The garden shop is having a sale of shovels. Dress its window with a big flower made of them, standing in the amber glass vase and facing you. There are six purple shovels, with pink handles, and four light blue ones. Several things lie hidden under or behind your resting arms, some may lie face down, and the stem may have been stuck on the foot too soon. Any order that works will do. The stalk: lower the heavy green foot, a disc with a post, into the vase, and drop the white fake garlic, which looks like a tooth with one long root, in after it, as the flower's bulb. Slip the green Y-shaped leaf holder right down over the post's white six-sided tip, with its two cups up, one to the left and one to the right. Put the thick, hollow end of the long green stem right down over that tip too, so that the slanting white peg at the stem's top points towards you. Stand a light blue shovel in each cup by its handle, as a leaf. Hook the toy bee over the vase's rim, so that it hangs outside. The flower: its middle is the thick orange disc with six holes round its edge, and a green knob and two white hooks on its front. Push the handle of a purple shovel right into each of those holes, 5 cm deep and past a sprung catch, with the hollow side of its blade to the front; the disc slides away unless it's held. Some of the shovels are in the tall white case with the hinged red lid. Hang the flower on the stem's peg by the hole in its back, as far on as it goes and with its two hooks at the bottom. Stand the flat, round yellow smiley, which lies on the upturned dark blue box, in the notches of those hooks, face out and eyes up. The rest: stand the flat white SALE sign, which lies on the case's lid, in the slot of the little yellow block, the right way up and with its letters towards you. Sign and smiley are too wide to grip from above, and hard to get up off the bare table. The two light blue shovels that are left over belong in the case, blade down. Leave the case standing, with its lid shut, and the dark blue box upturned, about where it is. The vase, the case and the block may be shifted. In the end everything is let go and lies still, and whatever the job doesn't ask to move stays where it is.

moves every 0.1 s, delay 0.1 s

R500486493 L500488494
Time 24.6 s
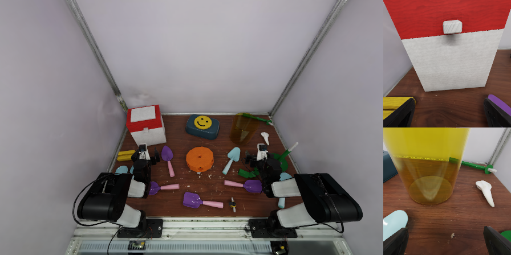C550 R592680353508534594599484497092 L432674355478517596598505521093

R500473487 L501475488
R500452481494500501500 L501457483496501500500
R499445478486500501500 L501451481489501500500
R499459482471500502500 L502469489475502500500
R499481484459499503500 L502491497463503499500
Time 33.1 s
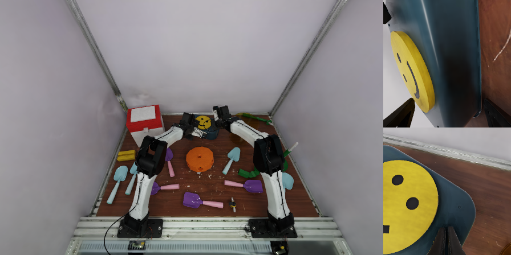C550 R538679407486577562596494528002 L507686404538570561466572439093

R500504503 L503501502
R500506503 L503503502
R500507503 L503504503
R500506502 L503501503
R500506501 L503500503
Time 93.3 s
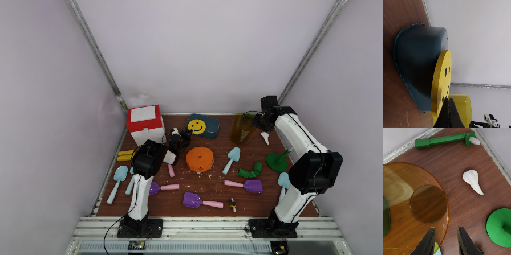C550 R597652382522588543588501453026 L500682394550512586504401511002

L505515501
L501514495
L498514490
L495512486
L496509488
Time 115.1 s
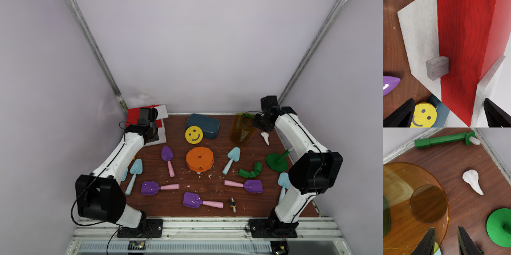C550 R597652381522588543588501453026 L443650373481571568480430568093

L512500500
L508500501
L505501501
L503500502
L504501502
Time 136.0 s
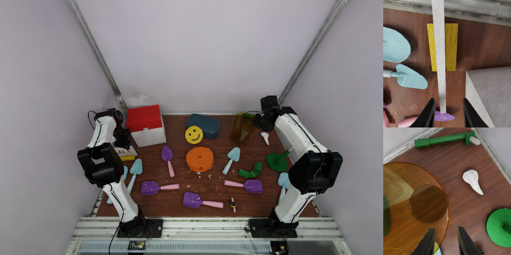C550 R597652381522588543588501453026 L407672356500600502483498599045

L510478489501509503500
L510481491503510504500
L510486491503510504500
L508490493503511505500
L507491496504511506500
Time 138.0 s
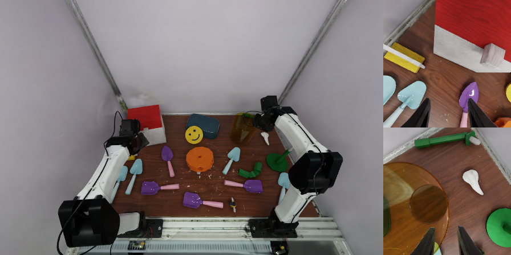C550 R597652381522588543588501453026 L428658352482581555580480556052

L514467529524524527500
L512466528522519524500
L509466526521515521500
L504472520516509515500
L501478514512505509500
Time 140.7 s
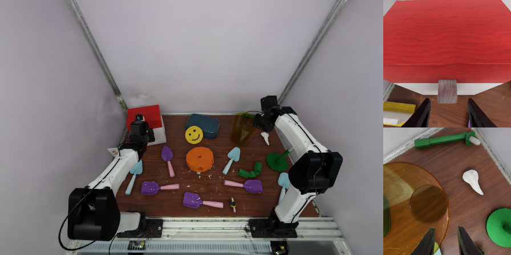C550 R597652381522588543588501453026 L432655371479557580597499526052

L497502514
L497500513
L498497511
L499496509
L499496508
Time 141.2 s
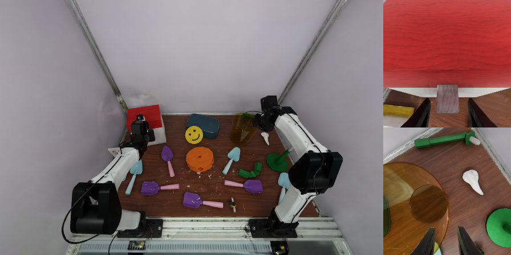C550 R597652381522588543588501453026 L431657373479557579597499526052

L499496508
L499497507
L499498506
L500500503
hold
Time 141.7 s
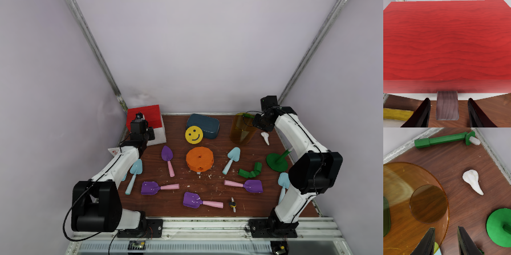C550 R597652381522588543588501453026 L431656375480556580597498525052

hold
hold
hold
L499500500500500501495
L499500500500500501495
L499500500500500500492
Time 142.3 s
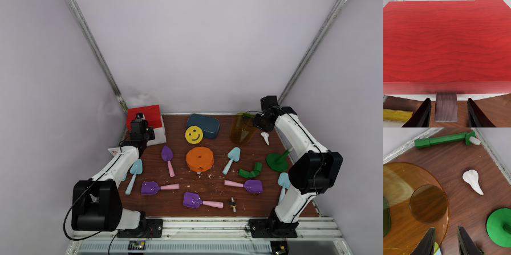C550 R597652381522588543588501453026 L431656375481556580597498525050

L499500500500500500492
L500500500500500500492
L501500500500500500492
L501500500500500500492
L501500500500500500492
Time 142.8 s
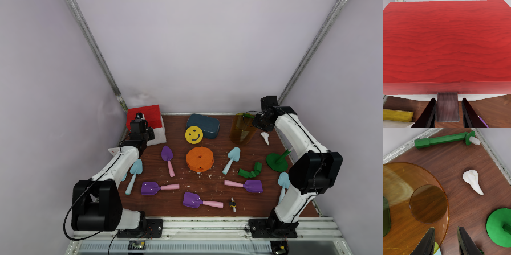C550 R597652381522588543588501453026 L431656375480556580597499525034

L501500500500500500492
L501500500500500500492
L501500500500501500492
L501500500500501500492
L501500500500501500495
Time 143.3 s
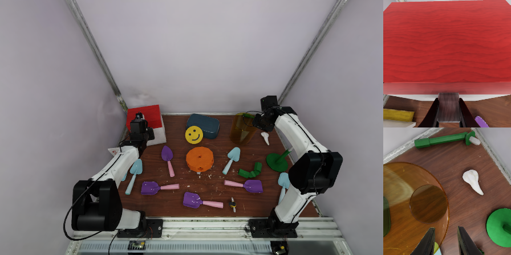C550 R597652381522588543588501453026 L431656375479556580597499525026

L501500500500500500495
L501500500500500500506
hold
hold
hold
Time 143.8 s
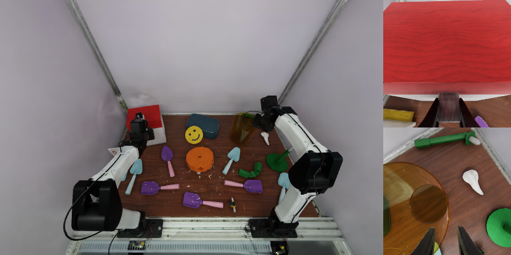C550 R597652381522588543588501453026 L431656375479556580597499525026

L499487502501500500500
L498474504502500501500
L497457511504500501500
L497443517508500502500
L495434527512501502500
L493428534515500503500
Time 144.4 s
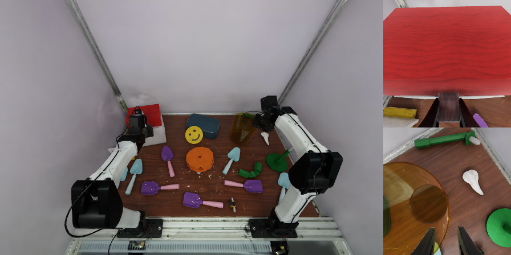C550 R597652381522588543588501453026 L430650376480559578597499525026

L492431541516500503500
L490436544515500503500
L489445545514500503500
L488453544513500503500
L490466534511500502500
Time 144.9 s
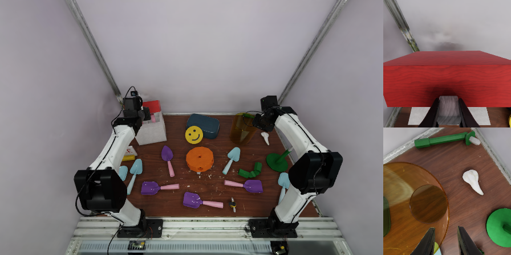C550 R597652381522588543588501453027 L428630392480550584597499524026

L490474535509499502500
L490477538509499502500
L490480536508499502500
L490486536508499502500
L490492534507500501500
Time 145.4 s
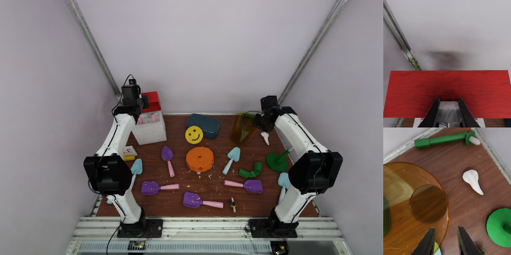C550 R597652381522588543588501453027 L425622406479542588597499524026

L490493534507500501500
L492496526505500501500
L492499522504499501500
L492501519504499501500
L492502519504499501500
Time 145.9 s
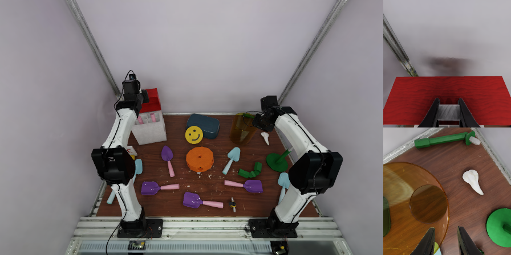C550 R597652381522588543588501453027 L423620416478537590597498524026

L493503517503499501500
L493503514503499501500
L493504512
L494505512
L493505513
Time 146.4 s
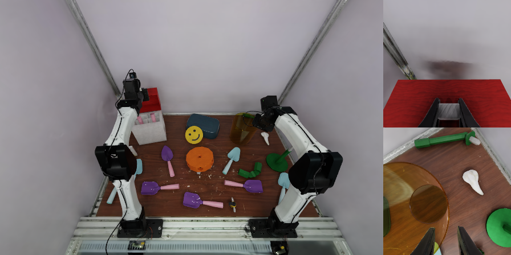C550 R597652381522588543588501453027 L422620420478535591597498524026

L493506514502499501500
L494506511
L494506508
L494506506
L495506505
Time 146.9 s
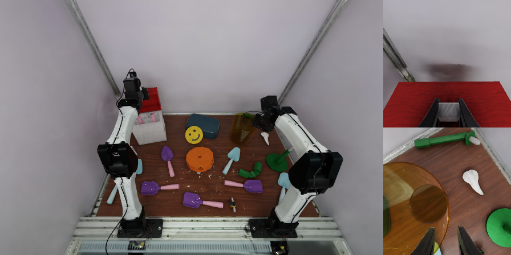C550 R597652381522588543588501453027 L421620423478534591597498524026

L495506505
L495506505
L495505505
L496505503
L497505501
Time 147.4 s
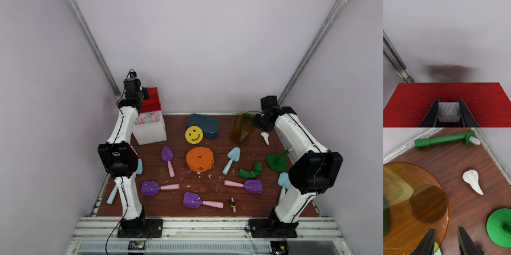C550 R597652381522588543588501453027 L421621424478532592597498524026

L497505500
L498505499
L498505499
L498505499
L498505498
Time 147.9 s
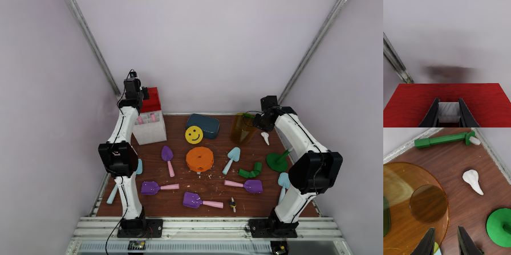C550 R597652381522588543588501453027 L421621424478532592597498524026

L498505498
L498505498
L498504498
L498504498
L498504498
L499504498
L498504498
L498504499
L499504499
L499504499
L499504499
L498504499
L499504499499500500523
L499504499499500500523
L501500500500500499514
L509495501
L509495501
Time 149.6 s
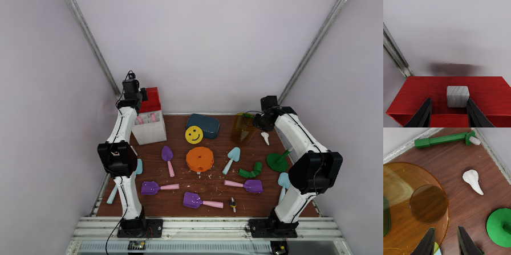C550 R597652381522588543588501453027 L418623424477534591597499525048

L508495501
L511491489
L511487478
L513485462500501499500
L516485451498501499500
L519497444493501498500
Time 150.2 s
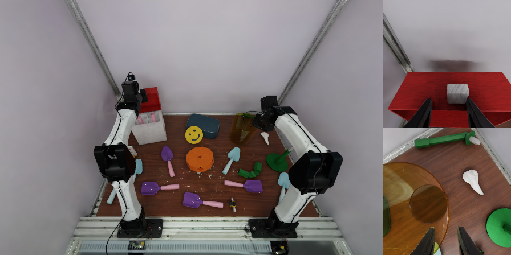C550 R597652381522588543588501453027 L419623417477536591597499525048

L522505442491501496500
L523509438490501495500
L522511434490500494500
L519514432490500494500
L517516433490499494500
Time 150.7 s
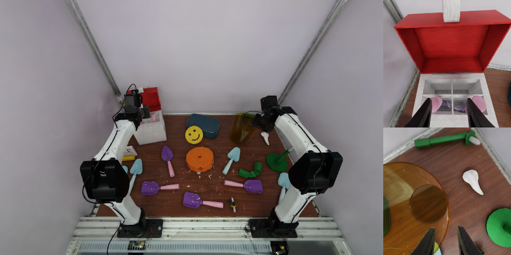C550 R597652381522588543588501453027 L426637392479557579597502525048

L514513443493499495500
L512508454495499496500
L509497474500499497500
L507488489504499497500
L505482499506500498500
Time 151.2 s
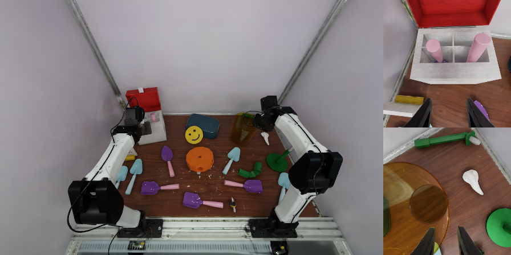C550 R597652381522588543588501453027 L430648372480570568597503525048

L505481501507500498500
L505480501507500498500
L505480502508500498500
L505481502507500498500
L503485503506500499500
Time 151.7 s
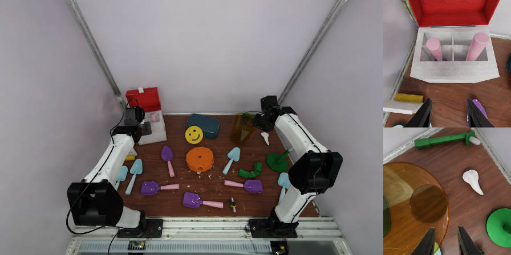C550 R597652381522588543588501453027 L430646371481570569597501526048

L502491504504500499500
L501496504
L501498503
L501499502
hold
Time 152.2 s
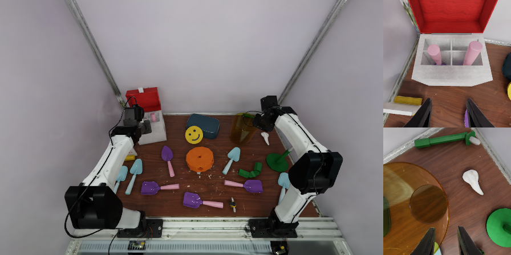C550 R597652381522588543588501453027 L431643372481567572596500526048

hold
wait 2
L496504508504504499500
L492509515508507499500
L483515522515512500500
L475517526520515501500
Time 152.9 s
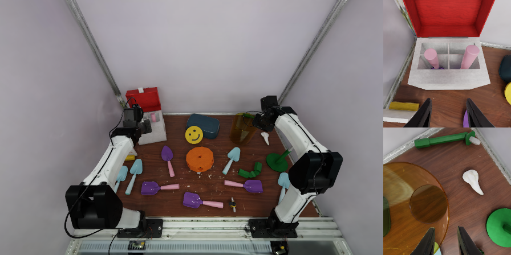C550 R597652381522588543588501453027 L430645374484564575597496523048

L473509524525518505500
L476498522529521508500
L484492517527520510500
L489490512524518510500
L497490509517513508500
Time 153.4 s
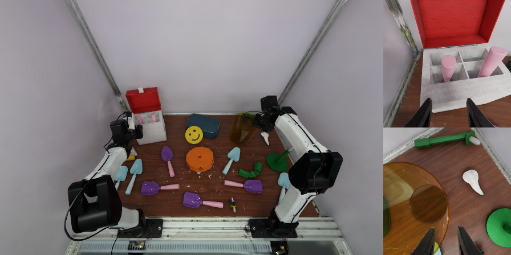C550 R597652381522588543588501453027 L418651379495543590600496507048

L500493506511509506500
L502497504506506504500
L500503502502504503500
L499508501
L498511500
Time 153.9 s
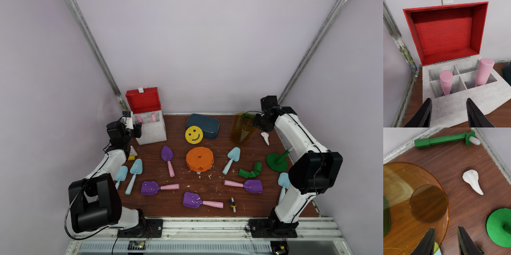C550 R597652381522588543588501453027 L418646381501531595600501498048

L497511499
L498508499
L499503500
hold
hold
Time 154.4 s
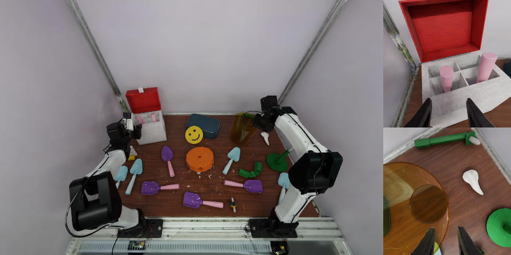C550 R597652381522588543588501453027 L418649381502532595600502497048

L499503509501499499500
L499506518
L499508526
L499501529
L499491528504498500500
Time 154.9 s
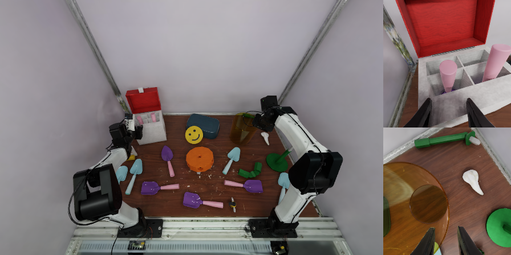C550 R597652381522588543588501453027 L417656385503535594600501497048

L500487524505498500500
L500490517504498500500
L500492515503498500500
L501492514503498500500
L501492515502498499500
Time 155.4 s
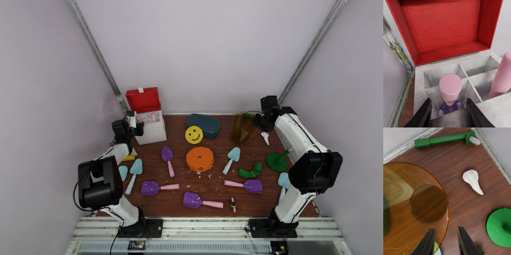C550 R597652381522588543588501453027 L417656392503533594600502496048

L501493514502498499500
L501495514
L501496512
L502496509
L502497506
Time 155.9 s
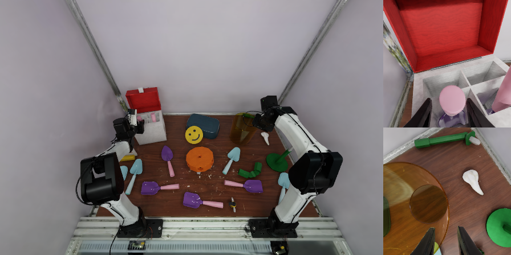C550 R597652381522588543588501453027 L417656395503531595600503496048

L502497505
L502497505
L502497505
L501497504
L500497502
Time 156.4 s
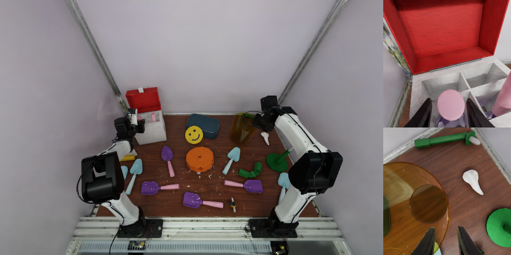C550 R597652381522588543588501453027 L417656397502531595600502497048

L499498501
hold
hold
hold
L500500499500500500460
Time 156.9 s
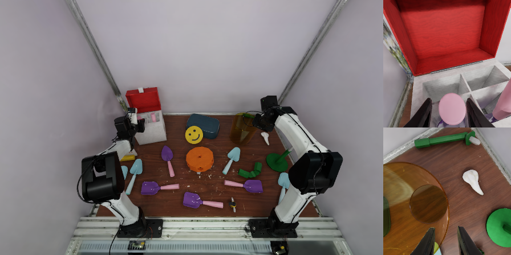C550 R597652381522588543588501453027 L417655397501531595600502498048

L500500500500500500460
L500499500500500500471
L500499500500500500477
L500499500500500500477
L500499500500500500477
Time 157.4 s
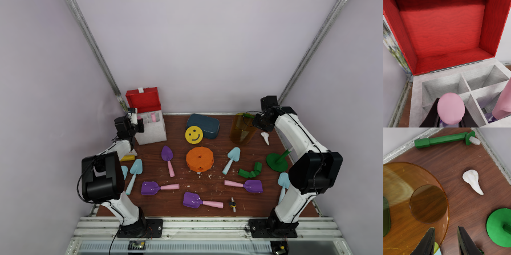C550 R597652381522588543588501453027 L417655397501531595600502498024

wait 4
L500487499
L500474499
L500458499
L500443498
L500421497505500502490
L501407496506500502490
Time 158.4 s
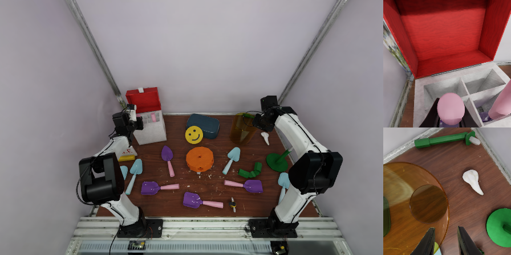C550 R597652381522588543588501453027 L417652398502536593600500498024

L501405495505500502490
L502411492
L502427487
L504445480497500500490
L505467476494500499490
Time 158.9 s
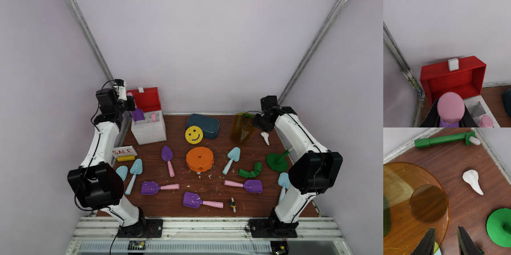C550 R597652381522588543588501453027 L417611399501527596600503498024

L505475473494500499490
L510475466493501497490
L514470460493502496490
L526478452488504492490
L537492446482505488490
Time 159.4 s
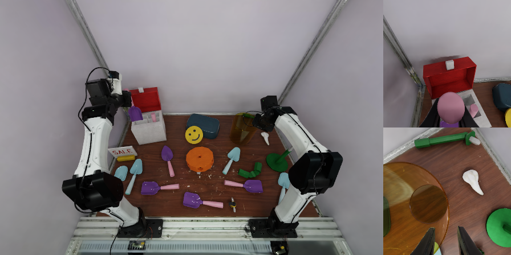C550 R597652381522588543588501453027 L419601391502535594600500498024

L547521449474507484490
L551544454468508482490
L550562459463507481490
L548569461462505481490
L547571462461504482490
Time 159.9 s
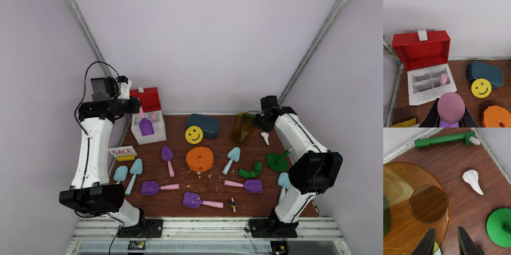C550 R597652381522588543588501453027 L436609375516559579598482494024

L545575463460503483490
L544578461458502485490
L543577459457501487490
L542572456457500489490
L540567455457499491490
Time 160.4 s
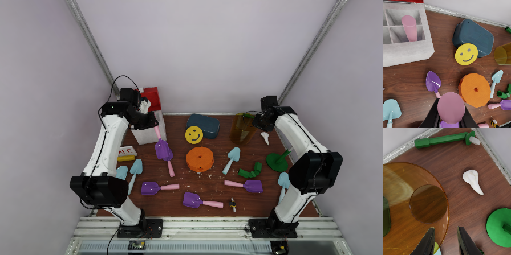C550 R597652381522588543588501453027 L454634363531584544593464502024

L538565455457498493490
L537564455456497495490
L536568460456497498490
L535570464456496500490
L530567474462496501490
